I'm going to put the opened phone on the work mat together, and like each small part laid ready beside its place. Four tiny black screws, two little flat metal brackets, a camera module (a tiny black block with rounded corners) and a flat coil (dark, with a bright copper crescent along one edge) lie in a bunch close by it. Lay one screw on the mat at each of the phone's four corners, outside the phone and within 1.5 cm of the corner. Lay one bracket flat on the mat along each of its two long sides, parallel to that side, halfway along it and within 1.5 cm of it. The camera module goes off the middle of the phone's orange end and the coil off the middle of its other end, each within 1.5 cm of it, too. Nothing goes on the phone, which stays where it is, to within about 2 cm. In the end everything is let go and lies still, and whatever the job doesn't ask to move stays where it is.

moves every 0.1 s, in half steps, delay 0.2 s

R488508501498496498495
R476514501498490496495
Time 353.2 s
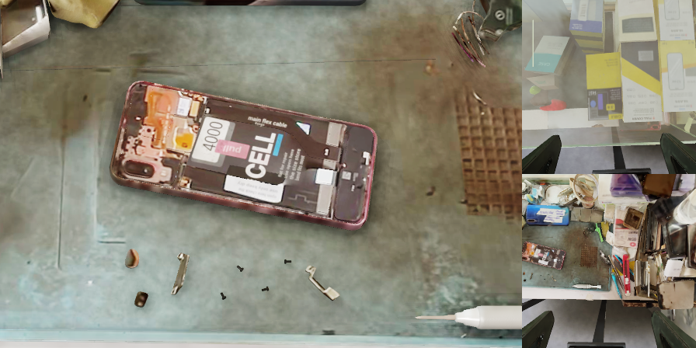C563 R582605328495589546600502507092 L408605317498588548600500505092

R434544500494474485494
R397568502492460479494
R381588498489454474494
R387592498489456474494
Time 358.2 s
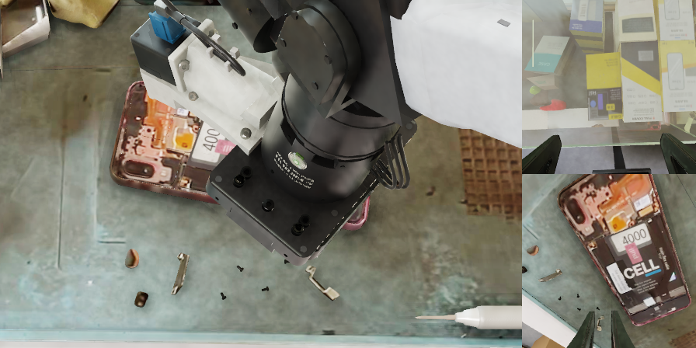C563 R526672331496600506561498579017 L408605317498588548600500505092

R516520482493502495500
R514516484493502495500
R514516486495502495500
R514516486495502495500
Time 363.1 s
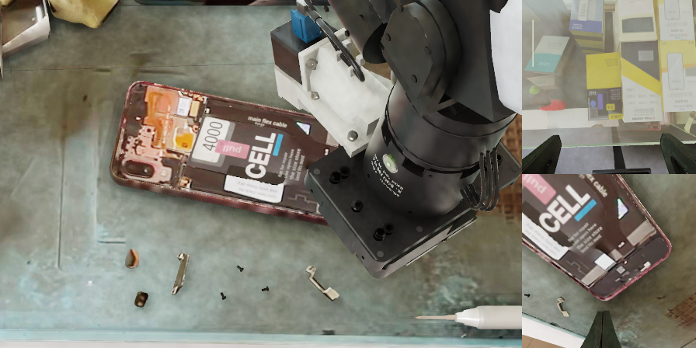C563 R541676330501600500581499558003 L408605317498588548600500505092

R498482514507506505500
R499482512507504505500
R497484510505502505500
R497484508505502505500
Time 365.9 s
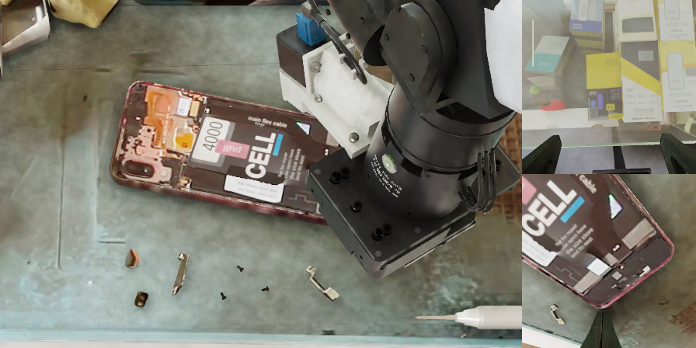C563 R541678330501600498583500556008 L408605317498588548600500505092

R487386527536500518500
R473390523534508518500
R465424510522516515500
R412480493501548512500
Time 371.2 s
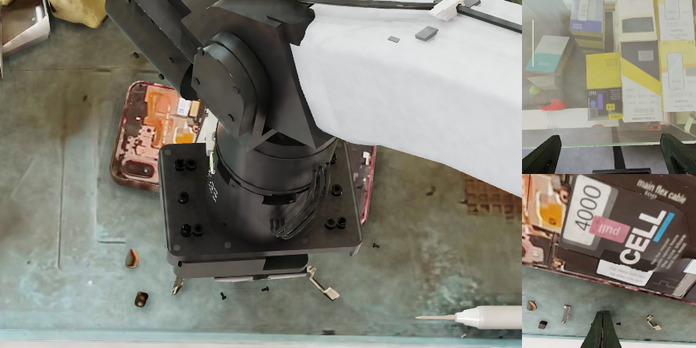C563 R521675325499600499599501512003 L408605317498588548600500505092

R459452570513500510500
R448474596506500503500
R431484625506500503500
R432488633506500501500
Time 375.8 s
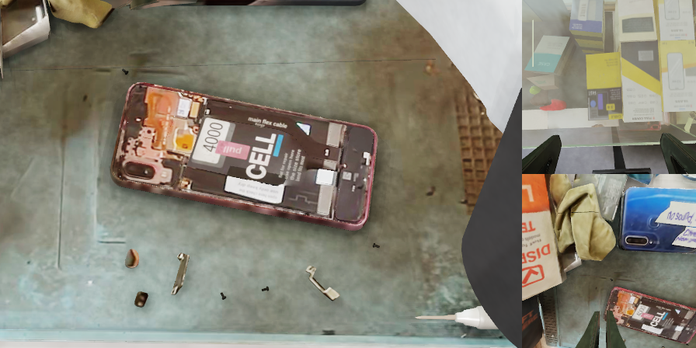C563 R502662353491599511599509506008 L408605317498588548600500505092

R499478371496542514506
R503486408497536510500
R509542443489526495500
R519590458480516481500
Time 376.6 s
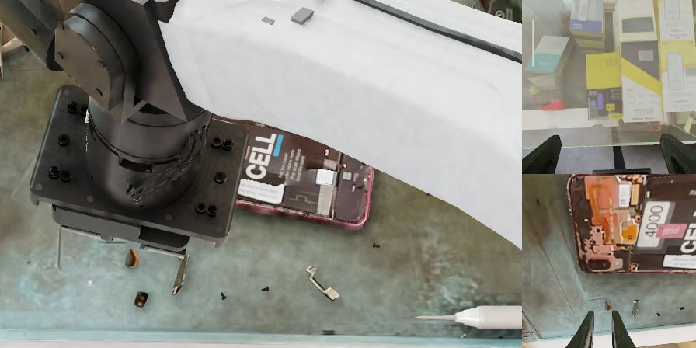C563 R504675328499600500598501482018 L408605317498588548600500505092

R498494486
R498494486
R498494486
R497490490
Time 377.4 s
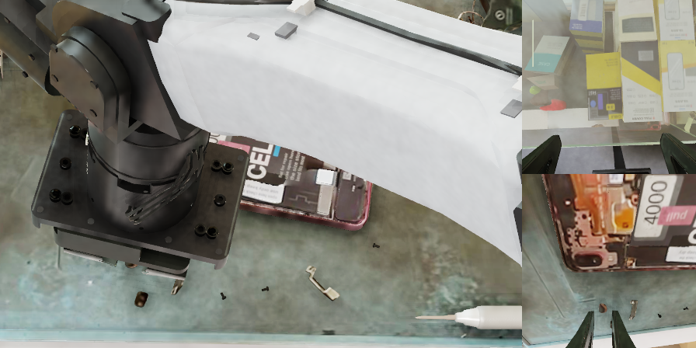C563 R504676326499600499598501481018 L408605317498588548600500505092

R500496502
hold
hold
hold
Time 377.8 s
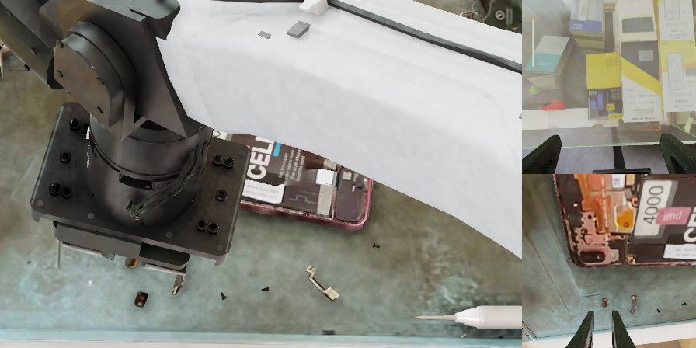C563 R504675326498600500598502481018 L408605317498588548600500505092

R502508498500500498500
R502516496498500496500
R505522495497500494500
R506526497495500493500
R509534495493500491500
R511540495491500489500
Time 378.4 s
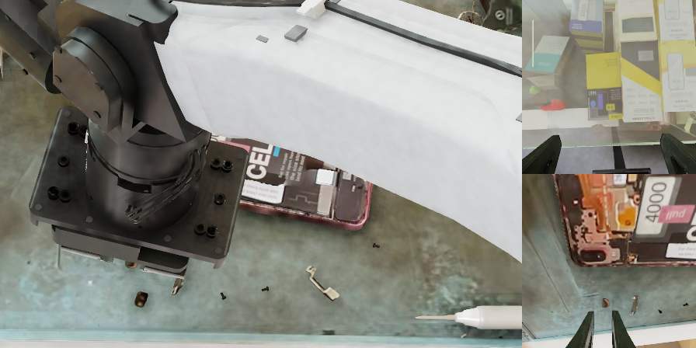C563 R504675326498600499598502481018 L408605317498588548600500505092

R511540495491500489500
R509538495493500491500
R506530497495500491500
R508528497495500491500
R508528497495500491500
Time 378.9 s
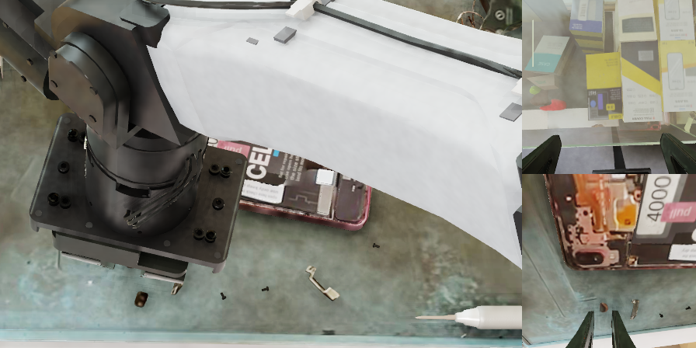C563 R504677325499600498598501481018 L408605317498588548600500505092

R508528497495500493500
R506522499497500494500
R506518499497500496500
R506516499
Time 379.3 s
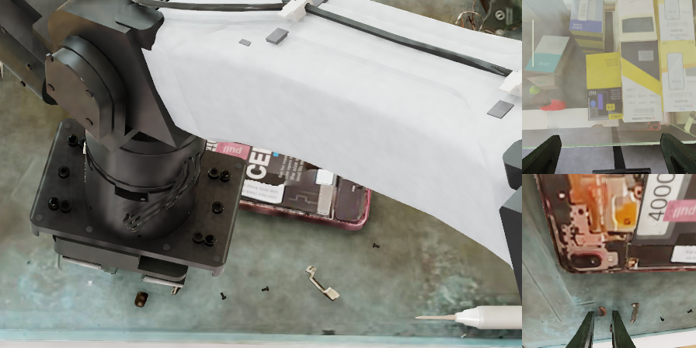C563 R504678325500600497598499481018 L408605317498588548600500505092

R504516498497500496495
R504516498497500496495
R504516500498500496494
R506516501498500496495
R508516499499500494495
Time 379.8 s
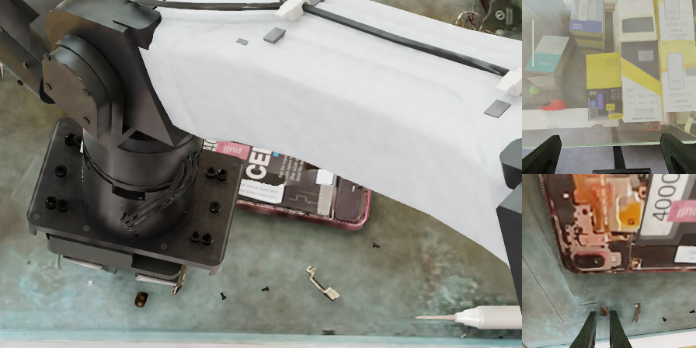C563 R504678325500600497598500481013 L408605317498588548600500505092

R508516499497502494495
R508516499498502496495
R508516499498500496495
R510516497499500494495
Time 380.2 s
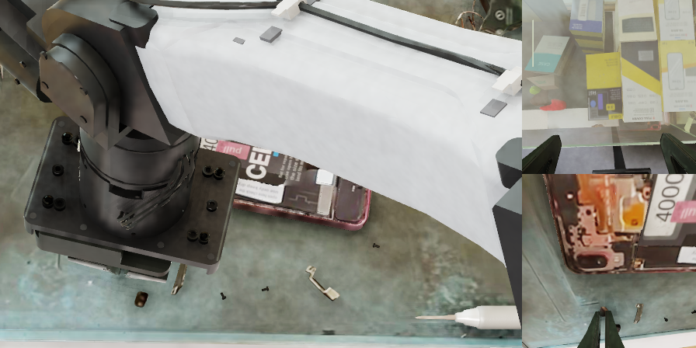C563 R504678325500600497598500481006 L408605317498588548600500505092

R511516495497500494495
R499436506513502512507
R486358518531502530500
R495362522531492528500
R503376525529480526500
R541428529523442509500
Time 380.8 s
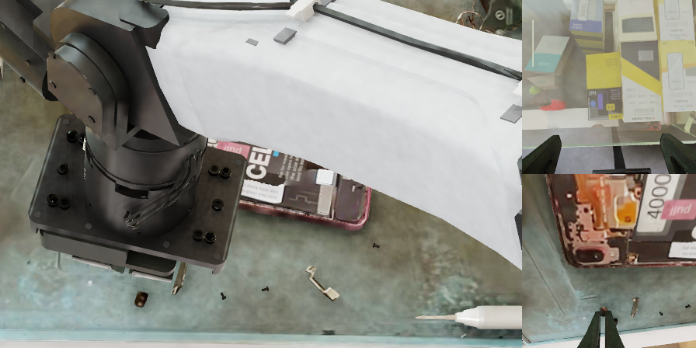C563 R503670326495600503598506481006 L408605317498588548600500505092

R578466538521410494500
R602470553523384491500
R604456557527368491500
R602450557529358491500
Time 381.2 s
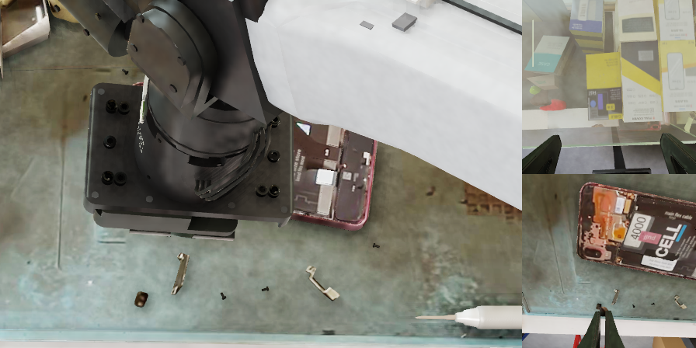C563 R514669330495600504599505514006 L408605317498588548600500505092

R600452554529352489500
R602456553526350487500
R603458551524348485500
R580458540524372489500
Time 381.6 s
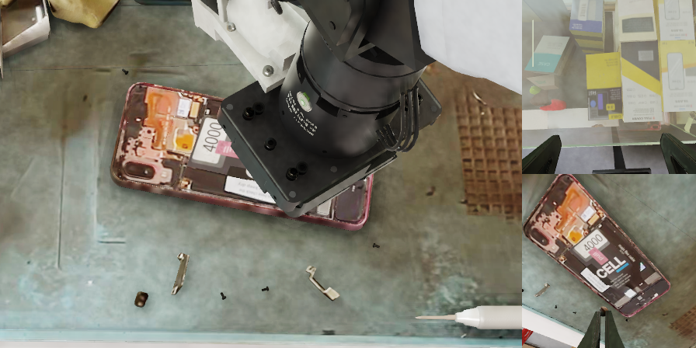C563 R534669339497600506563497577006 L408605317498588548600500505092

R555456531521398492500
R529494512505434495500
R514534498491460495500
R508532497490480497500
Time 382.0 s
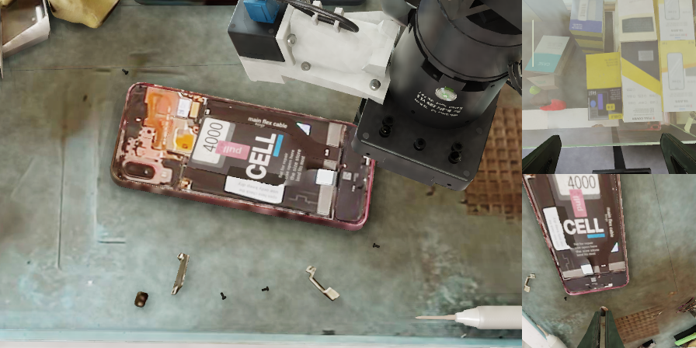C563 R543669343499600507523493597006 L408605317498588548600500505092

R506514501496490500500
R501482508505494505500
R501474510509498507500
R501474510509498507500
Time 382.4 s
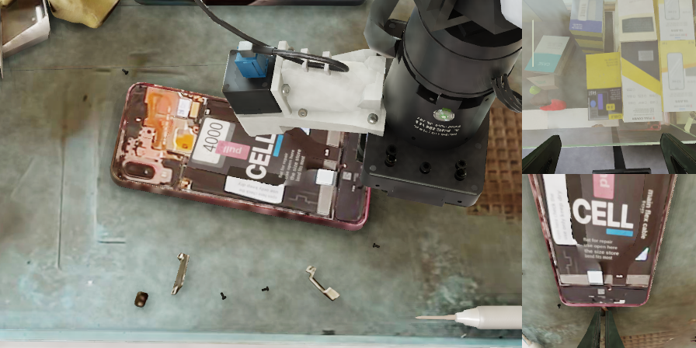C563 R544677341502600499515500599006 L408605317498588548600500505092

R501474510507500507500
R499474508507500507500
R495474507507500507500
R493478505505500505500
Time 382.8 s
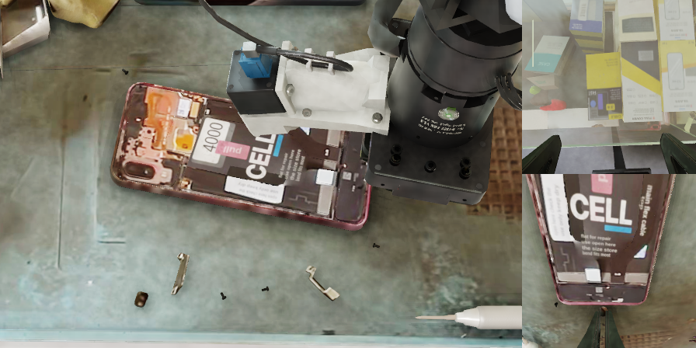C563 R545676342502600501515499599006 L408605317498588548600500505092

R496488502
R496496500
hold
hold
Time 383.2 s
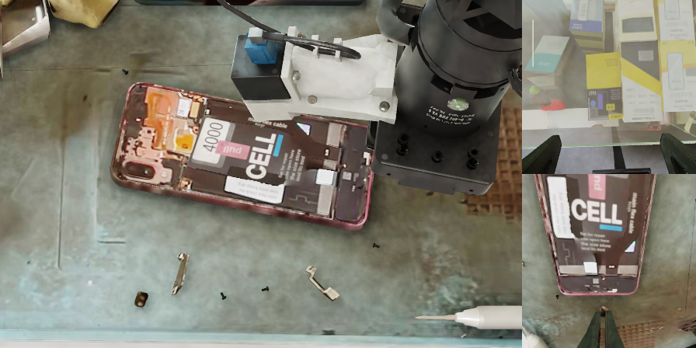C563 R545674342500600503515497599006 L408605317498588548600500505092

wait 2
R500506498
R502514496496500500500
R503522494492500497500
R503530492490500497500
R505530493490500497500
R505528493492500497500
R505528493492500497500
R505528493493500495500
R505528493493500495500
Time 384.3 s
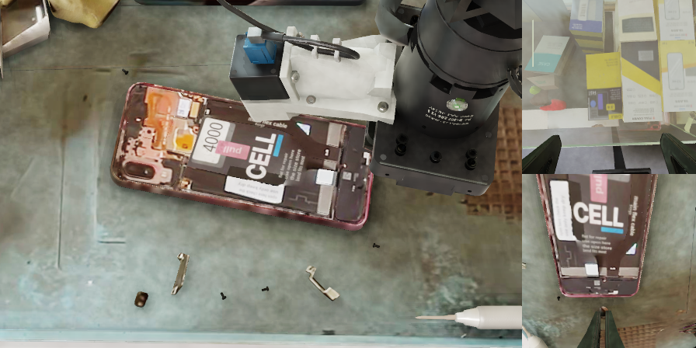C563 R544674342500600502515498599006 L408605317498588548600500505092

R505528493493500495500
R505524495492500497500
R502516496
R502508498
hold
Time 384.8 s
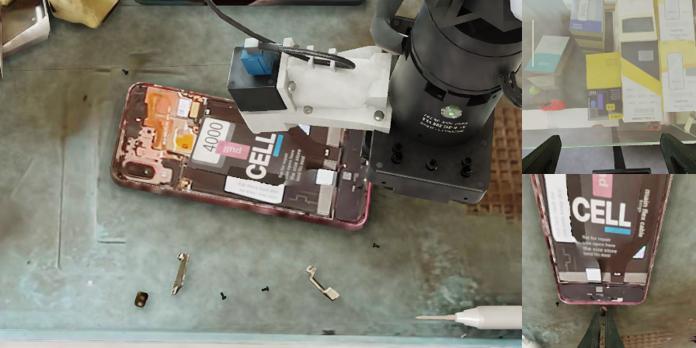C563 R545677341501600499515501599006 L408605317498588548600500505092

hold
hold
R500500500500500500514
R500500500500500500505
R494438513519500506500
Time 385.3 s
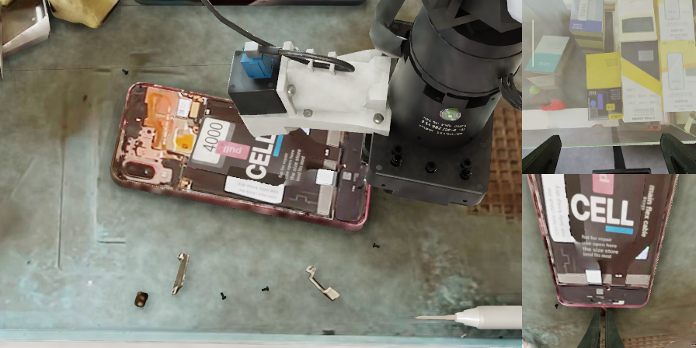C563 R545677341501600499515501599014 L408605317498588548600500505092

R489376527539500515500
R479380522537500514500
R473408511529500512500
R442470479507500507500
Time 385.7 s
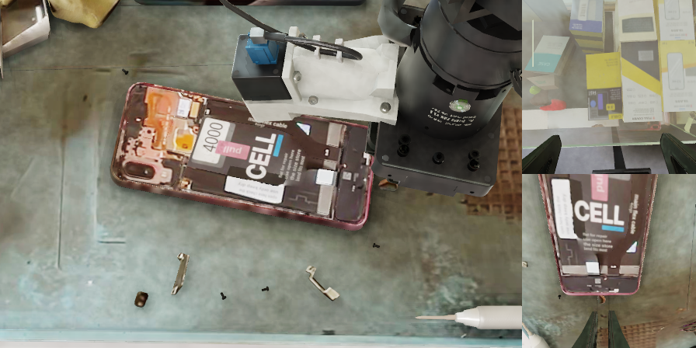C563 R544667343497599510515491598012 L408605317498588548600500505092

R411500457498502504500
R384508444496504503526
R382516439492510503526
R375510453493512505513
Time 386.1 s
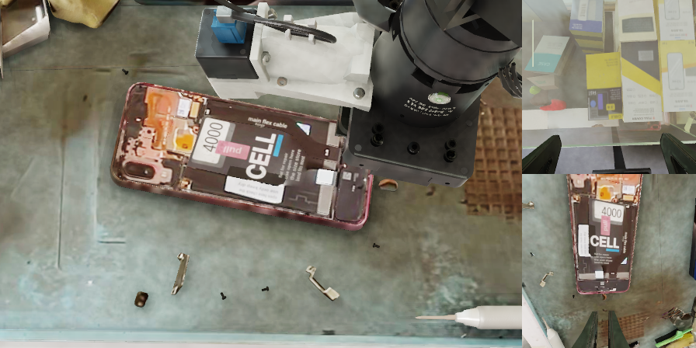C563 R533665338494599511512490599025 L408605317498588548600500505092

R365494468499514508500
R379474485505514511500
R404468492507514511500
R451488492502512504500
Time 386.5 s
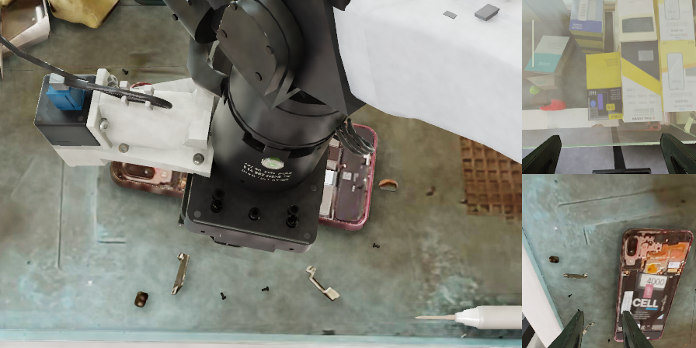C563 R511668331493599508514493599037 L408605317498588548600500505092

R481508490496510498500
R507528477489506491500
R521540462486502486500
R518530466489502489500
